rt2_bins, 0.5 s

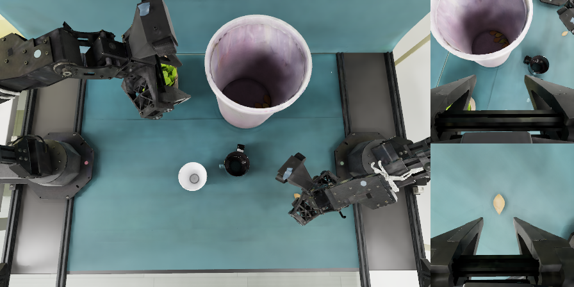R -101 -257 54, 0 0 -100, 74 -67 0, 38. L 111 64 375, 18 -64 -74, -96 -27 -1, 63. Camera -117 5 848, 22 -1 -98, 0 -100 1

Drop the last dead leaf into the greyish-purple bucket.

0 130 129 97 127 127 132 106 128 128 128 128 128 128 0
